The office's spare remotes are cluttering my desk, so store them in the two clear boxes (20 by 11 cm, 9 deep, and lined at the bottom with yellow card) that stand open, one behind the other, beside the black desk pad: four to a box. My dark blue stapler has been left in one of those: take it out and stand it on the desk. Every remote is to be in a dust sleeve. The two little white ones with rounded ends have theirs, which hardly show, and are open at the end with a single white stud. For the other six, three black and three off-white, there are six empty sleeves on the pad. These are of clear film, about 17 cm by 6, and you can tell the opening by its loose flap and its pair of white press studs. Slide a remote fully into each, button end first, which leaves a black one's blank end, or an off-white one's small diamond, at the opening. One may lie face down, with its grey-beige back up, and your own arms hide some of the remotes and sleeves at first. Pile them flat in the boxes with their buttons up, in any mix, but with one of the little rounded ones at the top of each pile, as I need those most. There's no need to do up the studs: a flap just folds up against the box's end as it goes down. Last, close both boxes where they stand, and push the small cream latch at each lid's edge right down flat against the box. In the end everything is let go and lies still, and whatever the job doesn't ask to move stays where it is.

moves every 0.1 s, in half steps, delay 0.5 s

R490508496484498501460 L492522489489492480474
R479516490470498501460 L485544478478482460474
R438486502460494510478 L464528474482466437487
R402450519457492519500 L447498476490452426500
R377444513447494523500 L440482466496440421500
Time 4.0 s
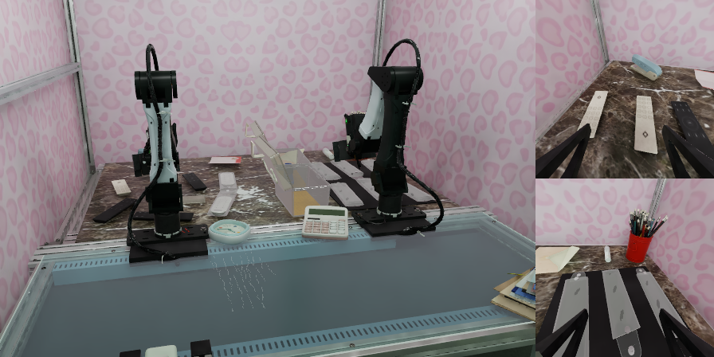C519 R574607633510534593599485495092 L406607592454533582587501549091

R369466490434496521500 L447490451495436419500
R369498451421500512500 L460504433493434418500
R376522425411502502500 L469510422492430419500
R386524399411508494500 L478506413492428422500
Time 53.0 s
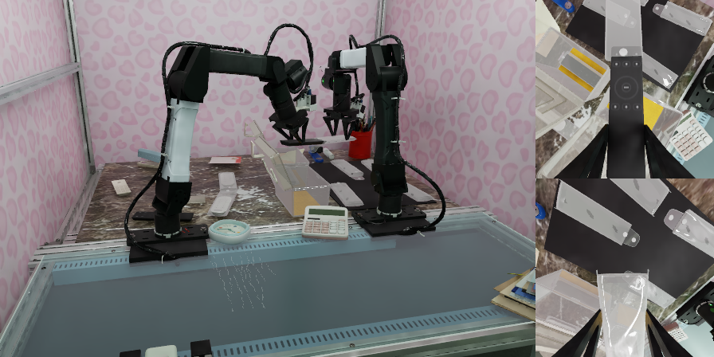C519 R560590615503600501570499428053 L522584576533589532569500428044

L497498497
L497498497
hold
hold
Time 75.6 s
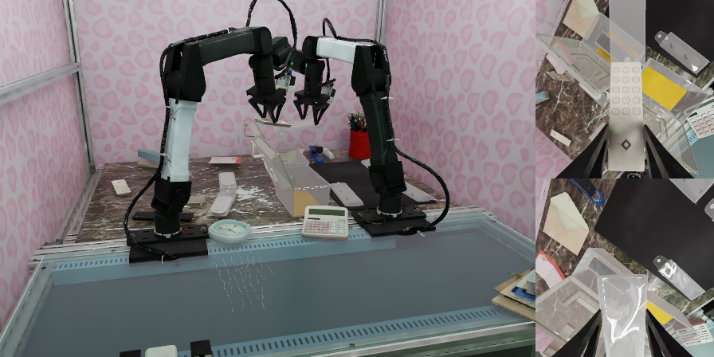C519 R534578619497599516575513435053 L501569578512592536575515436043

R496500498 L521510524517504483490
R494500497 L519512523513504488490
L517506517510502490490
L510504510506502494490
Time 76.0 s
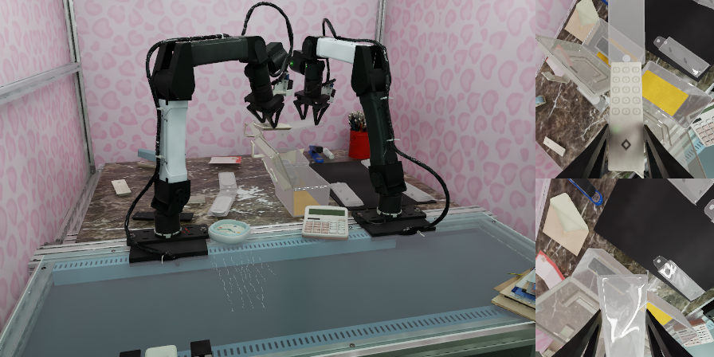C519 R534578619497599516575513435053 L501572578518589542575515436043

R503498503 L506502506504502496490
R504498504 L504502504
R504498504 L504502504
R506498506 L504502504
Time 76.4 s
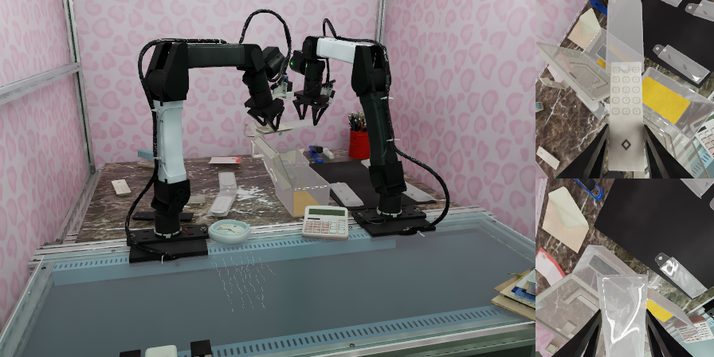C519 R533578618494599514575514435053 L502574580522585547575516436043

R504498504
R504498504
R503498503
R503498503
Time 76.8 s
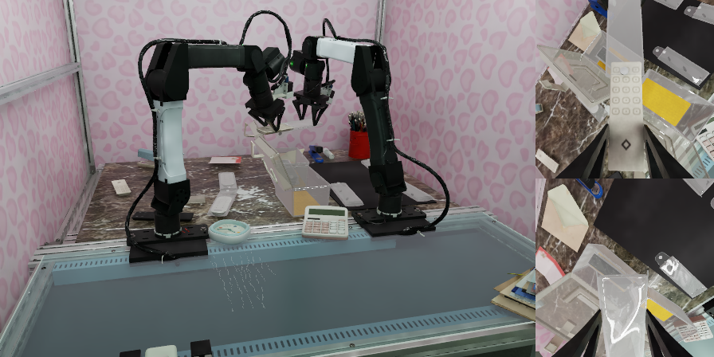C519 R533578618494599513575513435053 L503574580523585547575516436043

hold
hold
hold
L508498506500500497490
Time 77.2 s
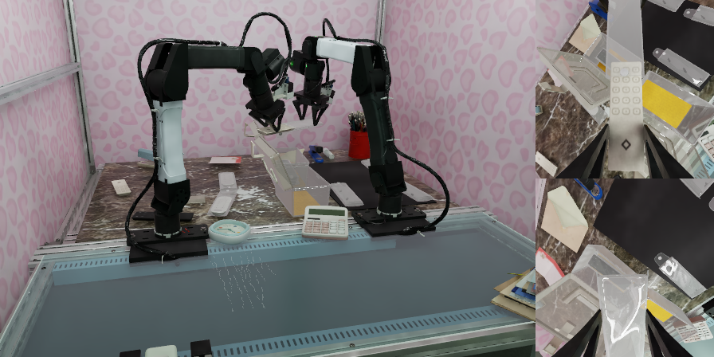C519 R533578618495599514575513435053 L503575581523584548575516436043

L514498514502500496490
L524500525
L533504537501500499490
L546504553500500500490
L552502561
L547500555
L539498543
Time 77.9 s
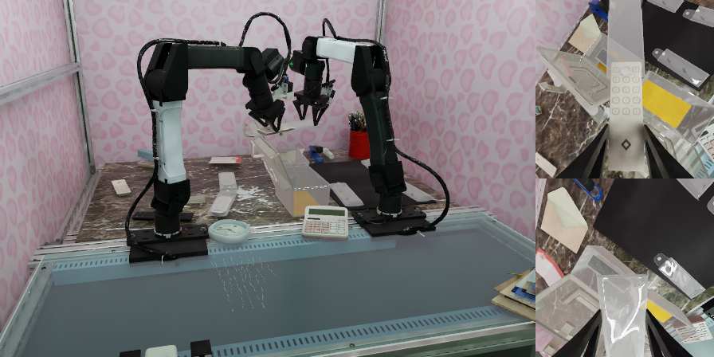C519 R533578618495599514575513435053 L503575581524584548575515436043

L525498526
L515498516
L508498509
L507498507
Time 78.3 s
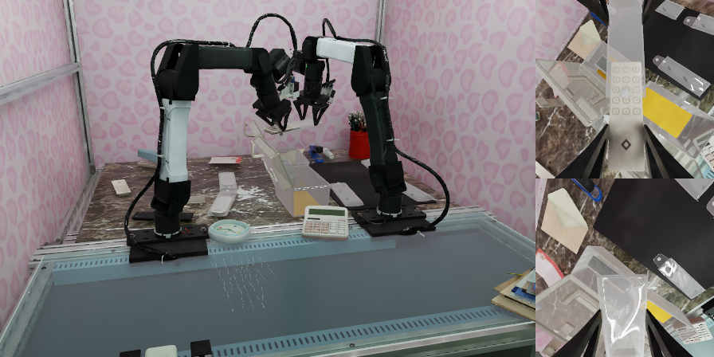C519 R533578618496599514575513435053 L510576589524584548575515436043

L507500507500500500517
L507500507500500500517
L507500507500500500515
L504506504
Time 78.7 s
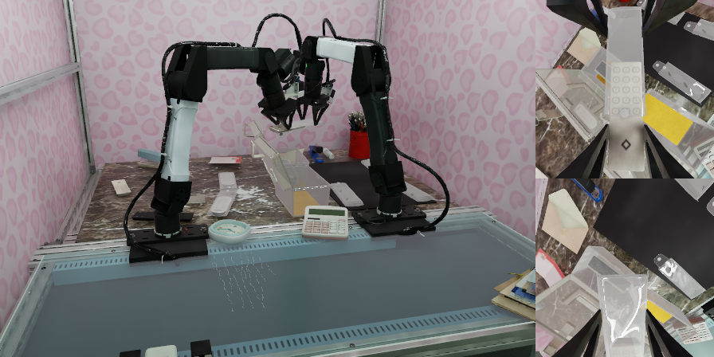C519 R533578619496599514575513435053 L512576591524584548575515436043

L501512501
L499512499
L490500484494500506500
L484488469493500507500
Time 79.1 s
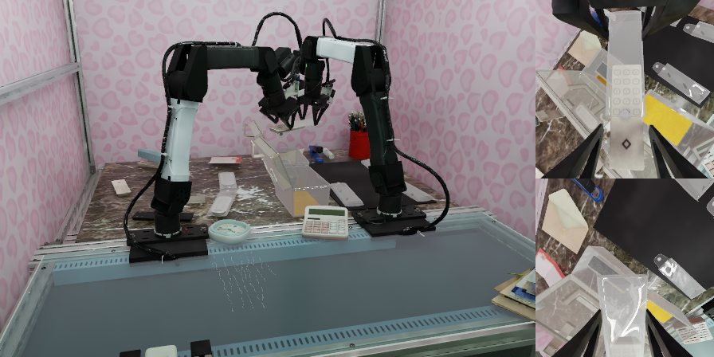C519 R533578619496599514575513435053 L513574592525583549575515436059

L471462453493504510500
L459440443496506510500
R499518487484492512490 L429434452500516517500
R499534473468482522490 L399438461505528526500
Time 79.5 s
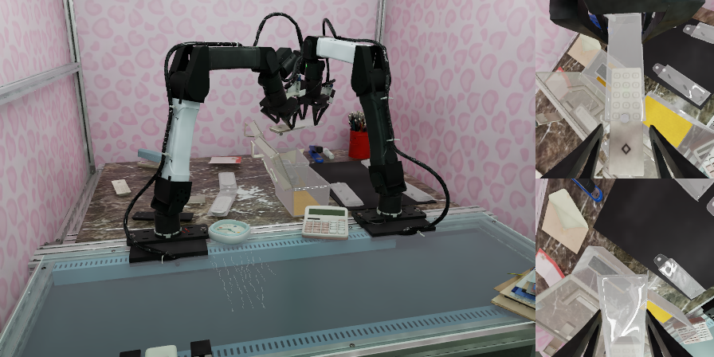C519 R533578619496599514575513435053 L513575592524584548575515436059

R511560456448480539490 L370476480502534534507
R522574445435482548490 L353516500495534541507
R525572440434488558490 L350564500485536545500
R520556440438494568490 L359592494478540546500
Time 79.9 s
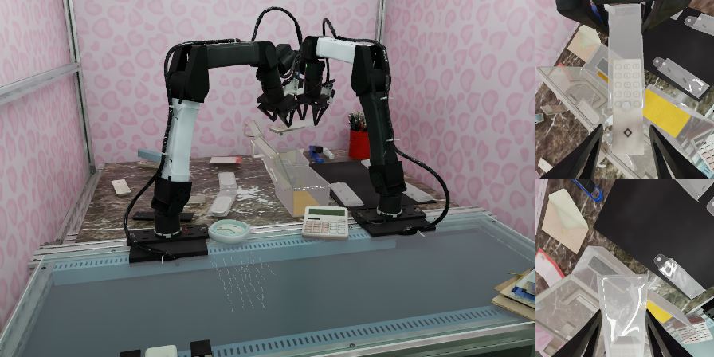C519 R533578618494599514575513436053 L509571588521587545573517433059

R515542449451500556490 L365600480474544542500
R515532461461506540490 L370590472474546536500
R501516472475504526490 L376584463474548528500
R492504474483502517490 L381582459474548522500
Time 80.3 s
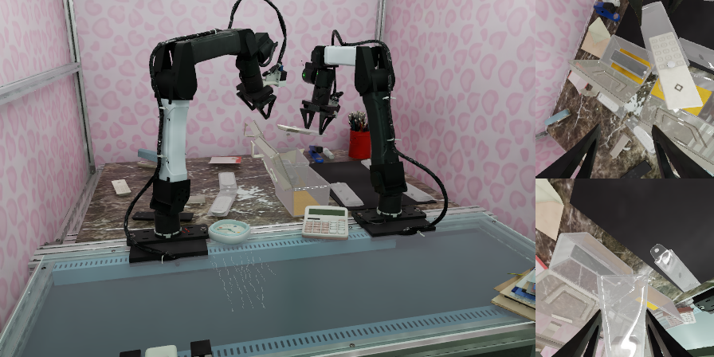C519 R540589614477597487576509436053 L487568591513589544561528426065

R488500479487500512490 L387588448473550515500
R489498480487500510490 L392592440471550511500
R490488487496488498490 L402594430473548504500
R492478494504474490490 L412596426473544498500
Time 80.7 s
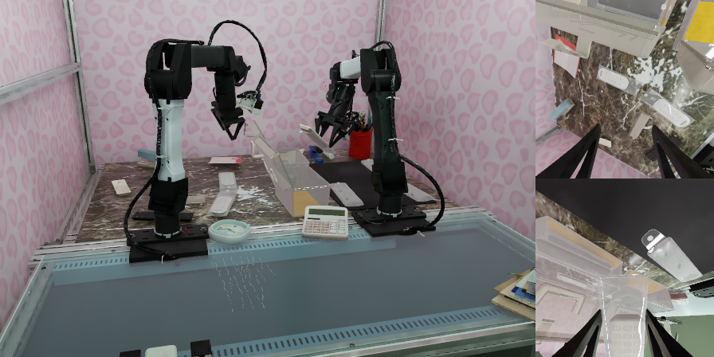C519 R546595610459586471572511431053 L464585589499596527542525413065

R480462531527458482490 L437584425476530495500
R468450559547446477490 L459570428477518494500
R457456574554440473490 L487540449485512495500
R456470575556438469490 L502520465490508496500
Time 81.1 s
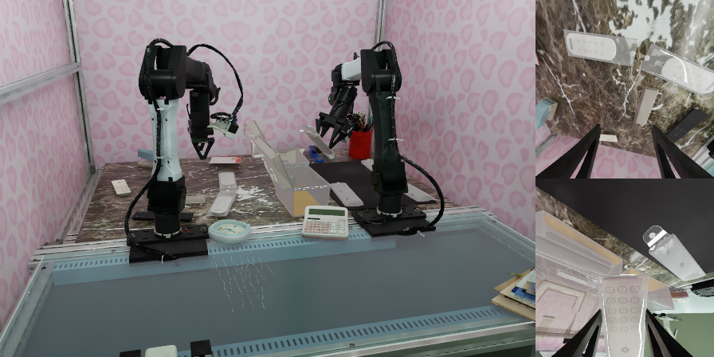C519 R545595609457585470572513432053 L443601582496599511524512404065

R453494570552438461490 L509508475493506496500
R450510567552436456490 L509508472492502494500
R435528568552438459490 L512508469490502496500
R422540572553440460490 L511508468490502496500
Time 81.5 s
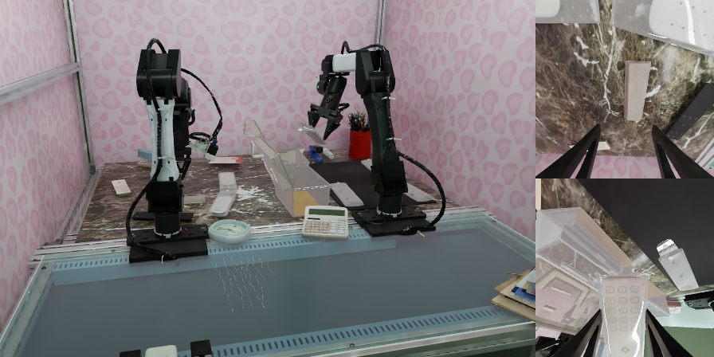C519 R537587619468593482587521456053 L432613573497600501516501401065

R431546555540456470490 L511506471490500496500
R441542540527468479490 L505500479494500497500
R471522528519484488490 L505496487
R491502525514494495490 L502498493
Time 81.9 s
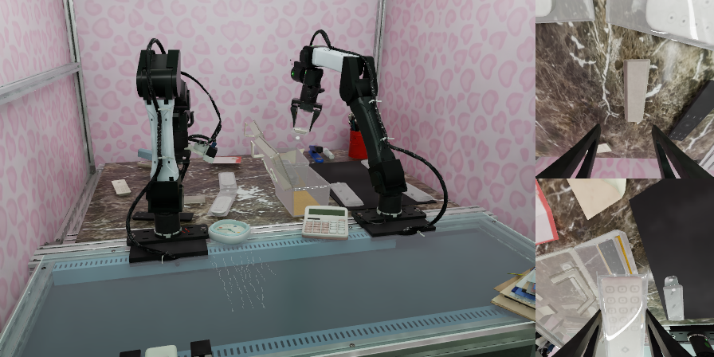C519 R524587628486599500599514493053 L432613574497600502514502401065

R502490523513500496490 L500500494
R505490520511502497490
R504490518510502499490
R504492516509502497490
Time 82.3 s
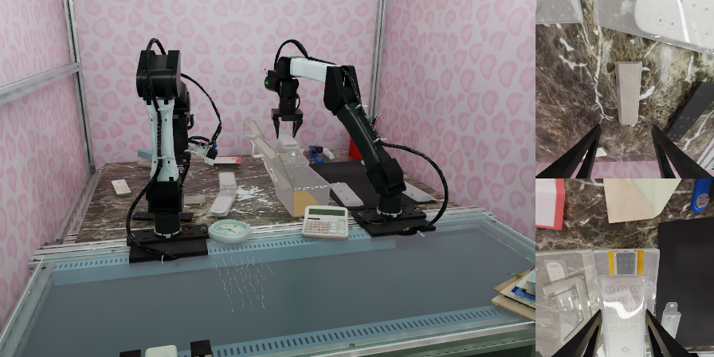C519 R513596631497599510599502517053 L433614571499600499514499401065

R504492513507502499490
R503494511
R501498507
R501498504
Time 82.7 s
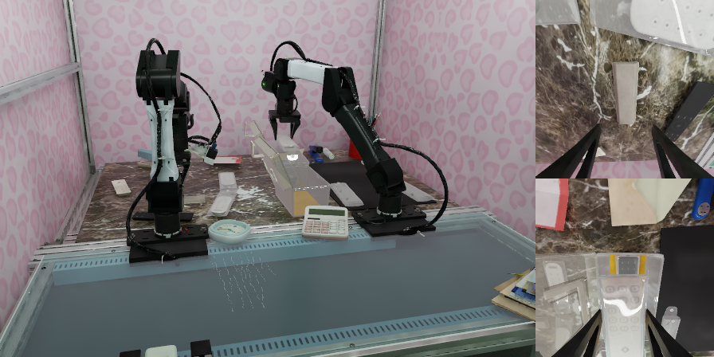C519 R513596632497599512598500518053 L433614570499600498514499401065

hold
hold
hold
hold
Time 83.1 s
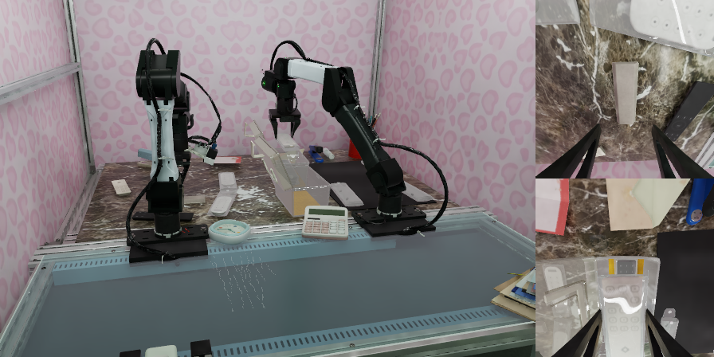C519 R513595634498599515598499517053 L433614570499600498514499401065

hold
R498502507503502503490
R497506517506502503490
R497518523507502504490
R497530523508502503490
R490534527517502503490
R479518536531500509490
R484502518535500511490
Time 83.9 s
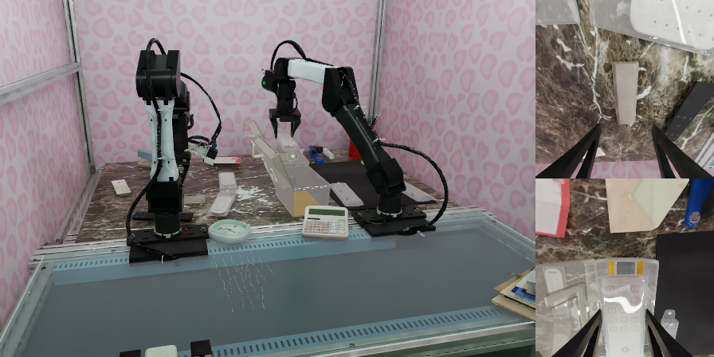C519 R513595635497598517599500517053 L433614570499600498514499401065

R492488500537500512490
R499486482525500509490
R498490472514498506490
R496498476503500503490
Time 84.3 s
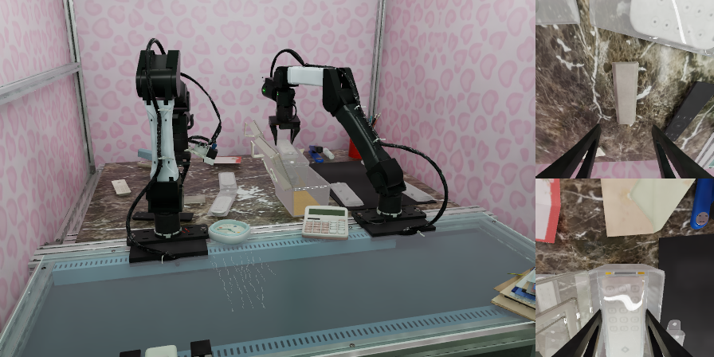C519 R513605638499598519599498516053 L433614570499600498514499401065

R500506477494500503490
R500518483487500501490
R500536483480500500490
R499550482473500498490
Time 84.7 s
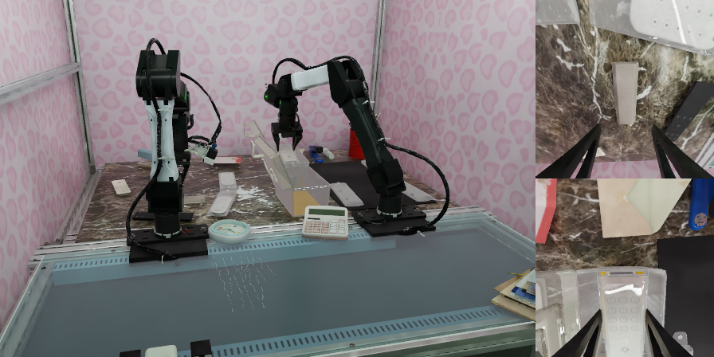C519 R515608635497596528599498516053 L433614570499600498514499401065

R500560483469500497490
R502552490473500498490
R500536494480500500490
R496518493487498501490
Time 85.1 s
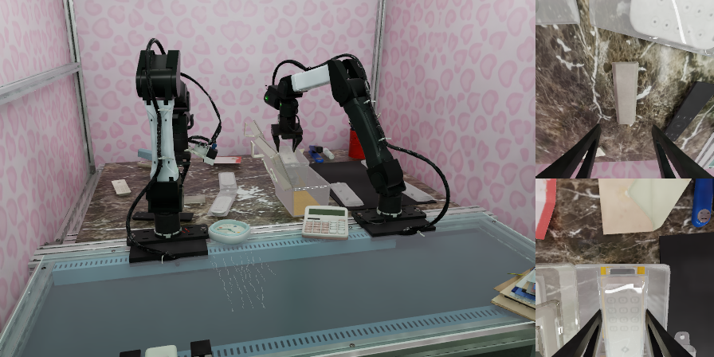C519 R514609634497596526599498516053 L433614570499600498514499401065

R495512489490498501490
R499514484490498498514
R499512484492498500512
R499512484492498500511
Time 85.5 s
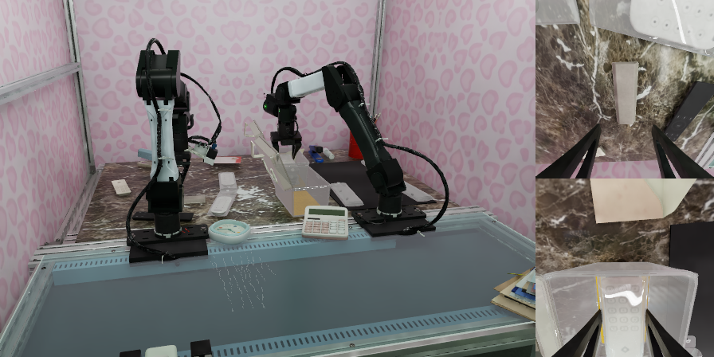C519 R515616635499599516599498515053 L433614570499600498514499401065

R499512484492498500500
R500512486493498498500
R500510489494498500500
R503502489494498497500
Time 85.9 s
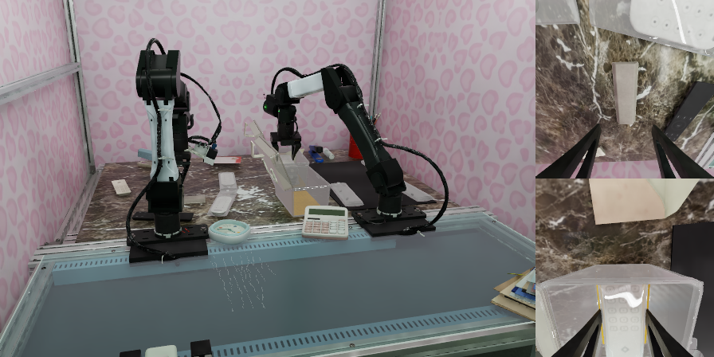C519 R514616636499599516599499515064 L433614570499600498514499401065

R505494487494498497500
R507478487493498496500
R507462490496500496500
R510440487494500494500
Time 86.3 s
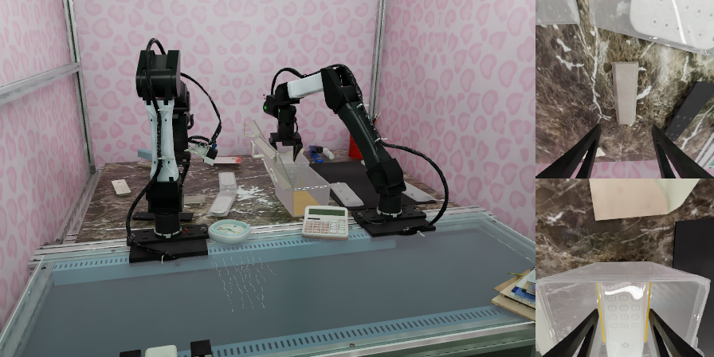C519 R514617635498599513599499515064 L433614570499600498514499401065

R515428481493500493500
R516410479496500496510
R517400478499500499510
R538400453499498501505
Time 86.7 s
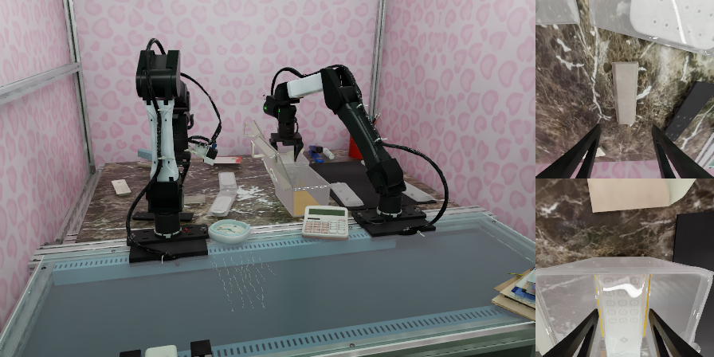C519 R515615633500599511599499516064 L433614570499600498514499401065

R558398428500498503500
R586406393497498503500
R599402380501498504500
R603426373503498506500
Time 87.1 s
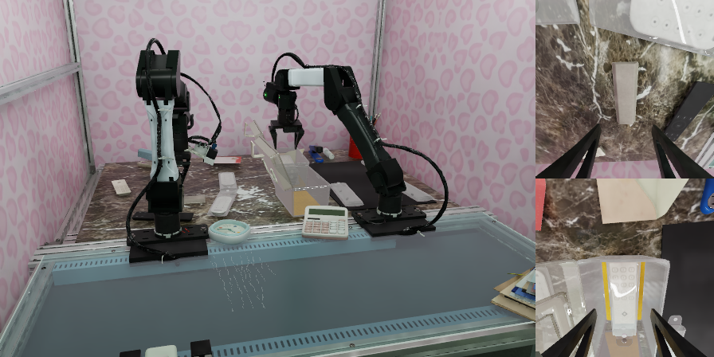C519 R515601633499599511599499516074 L433614570499600498514499401065

R603456373501498504500
R597492373498498504500
R593510377498498504500
R589530382500498503500
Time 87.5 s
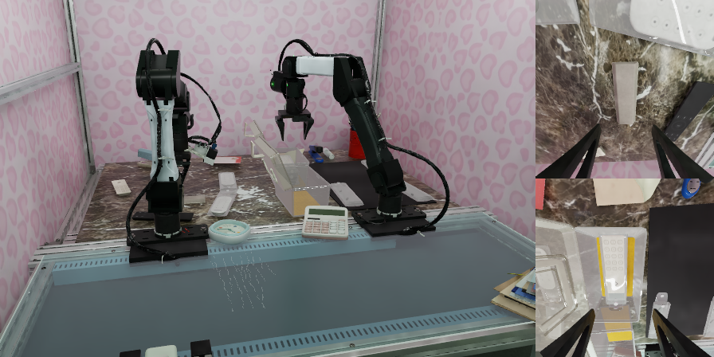C519 R526590619500600507599499517074 L433614570499600498514499401065

R583544384501498504500
R577564393501500504500
R571580401
R557578421500500503500
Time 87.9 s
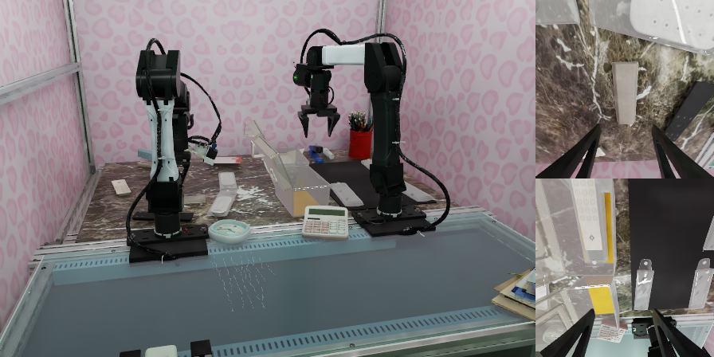C519 R544587596501600503598499518074 L433614570499600498514499401065

R544570439497500500500
R522540471
R507520490
R501504501504500504500
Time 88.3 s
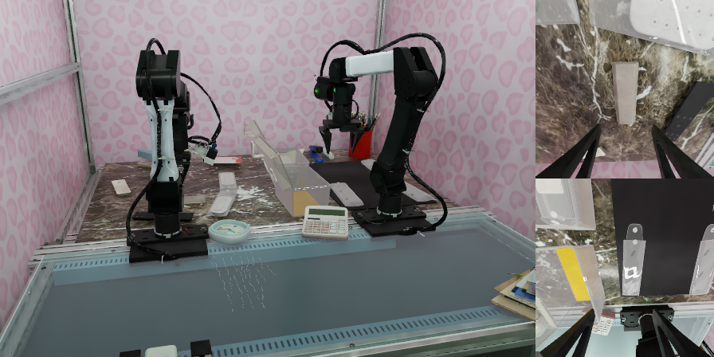C519 R558597576501600501598499518074 L433614570499600498514499401065

R501504501
R501504499
R503504497
R503502497
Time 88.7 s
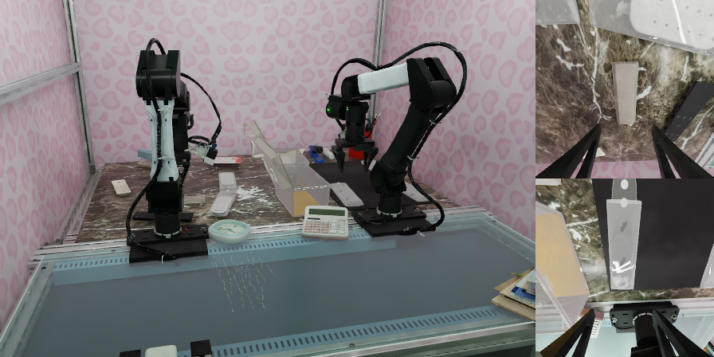C519 R564605568502600498598498519074 L433614570499600498514499401065

hold
hold
hold
hold
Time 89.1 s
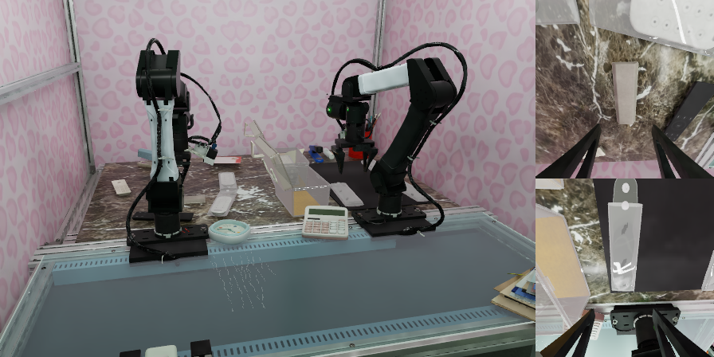C519 R564605568501600499598500518074 L433614570499600498514499401065

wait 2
R491514508506502503500 L504514513504500499500
R483528517511504506500 L507528524508498500500
R478556518511504506500 L509552521508498500500
R476572518510506507500 L512572516
R480578511507506504500 L510574507500498500500
R483576505506506503500 L507564504499498499500
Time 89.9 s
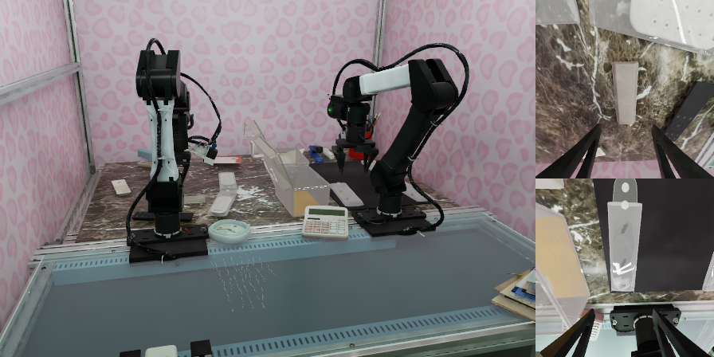C519 R564606568500600500598500518074 L433614570499600499514499401065

R487560504504504502500 L504544507500496500500
R490548504501502501500 L504532504
R493532504 L503522503499498499500
R497524500499502499500 L503518500
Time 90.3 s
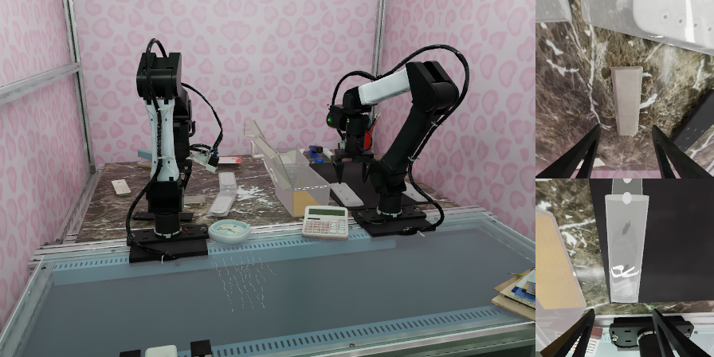C519 R563617568499600501599501517074 L434623570499600499513499401065

R499514501 L503514500
R499506501 L504510499
R499504501 L504510499
L503510497
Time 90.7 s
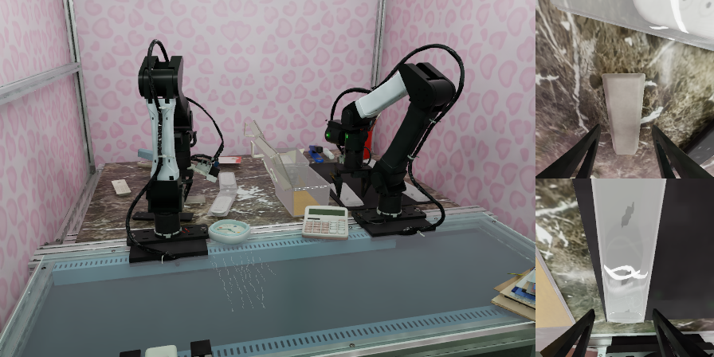C519 R563626567499600501599501517074 L434628570499600499514499401065

L503510497
L503508497
L504504499
hold
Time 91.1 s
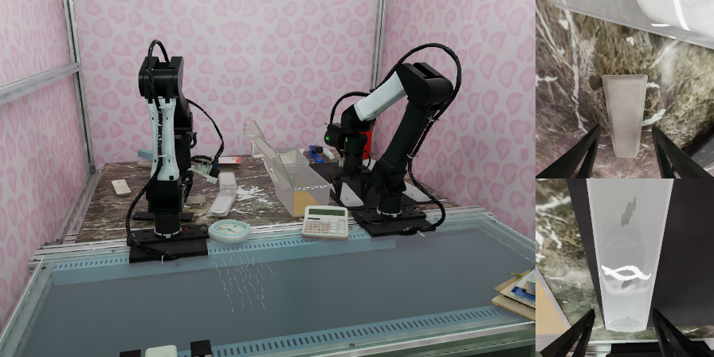C519 R563627567499600501599501517074 L434628571499600500514500401065

hold
hold
hold
hold
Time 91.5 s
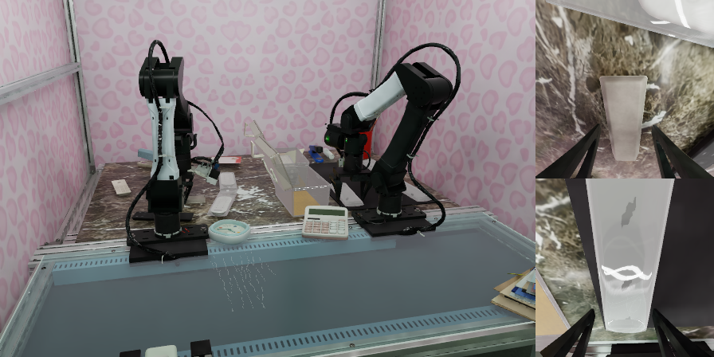C519 R563627567500600500599500516074 L434629570499600498514498401065

R500500500500500500460 L501500501500500500460
R500500500500500500460 L500500500500500500460
R500500500500500500460 L500500500500500500460
R500500500500500500460 L500500500500500500460
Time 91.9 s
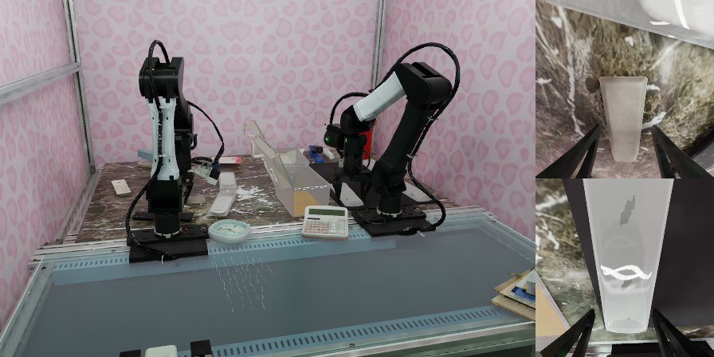C519 R562627567500600500599500516074 L435629570499600498514498401065

R500500500500500500460 L500500500500500500460
R500500500500500500460 L500500500500500500460
R506490492497500497490 L499482487494498500490
R510478485494500494490 L498464474489498500490
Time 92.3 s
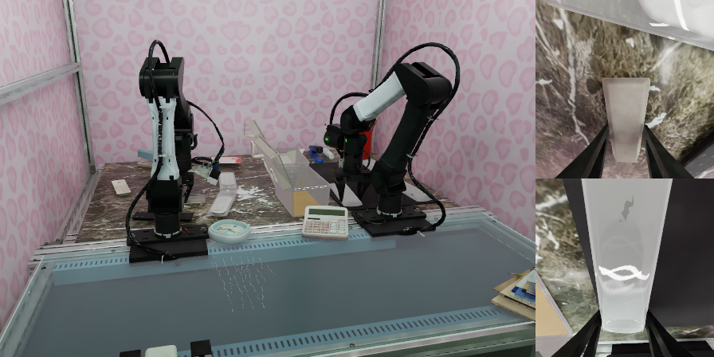C519 R562627567500600500599500516053 L435630570499600498514498401043

R510460485494500494490 L500412480499494496490
R510444487496500496490 L501362499513492490490
R506434497 L501318538546486484490
R504432499 L500304564568480479490
R507432496 L493308582587478475490
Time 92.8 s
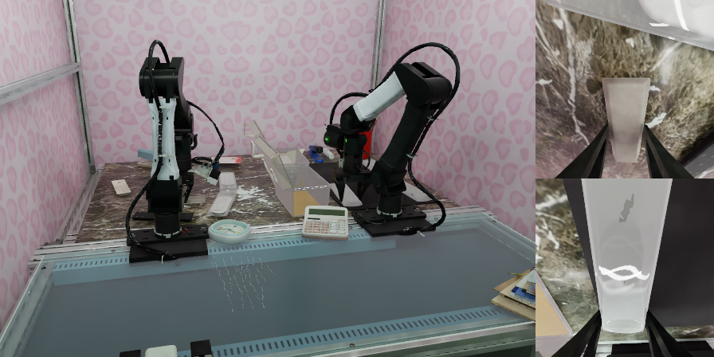C519 R563627566500600499599500516053 L435629569500600496514496401043

R507434493 L489312596600478474490
R507432493 L486308613611482477490
R507432493 L483296624619488480490
R507434493 L486282616626494484490
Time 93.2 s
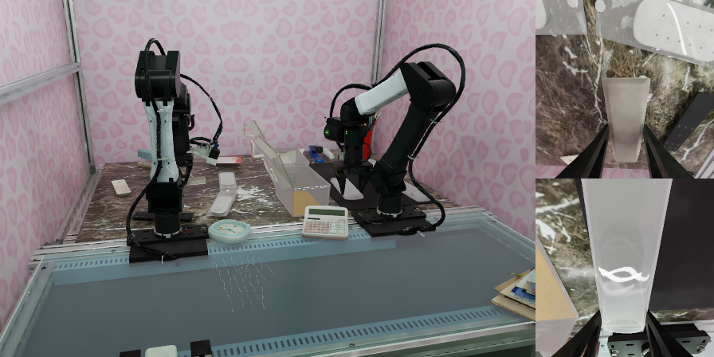C519 R563619566501600499599499516053 L435607573505599513520512403043

R507434493500500500490 L488274603629498487490
R504444499501500501490 L498260576632506493490
R500452503506500503490 L507240557636510497490
R500468503 L522228520639516500490
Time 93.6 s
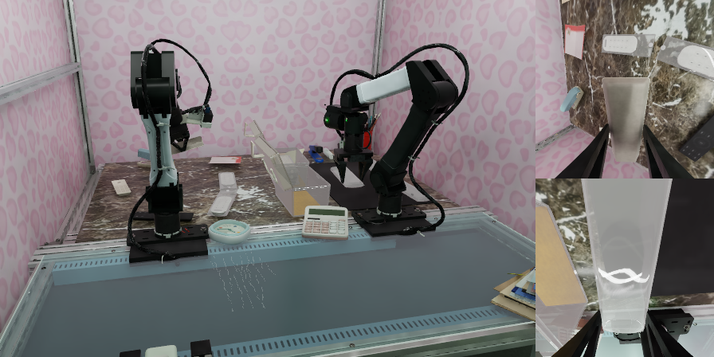C519 R562610566501600498599499516053 L433583585512581557533551421043

R501478501 L537220487641520503490
R503484500 L549226444640524504490
R501486501 L558232411639524506490
R501486501 L568254371637528504490
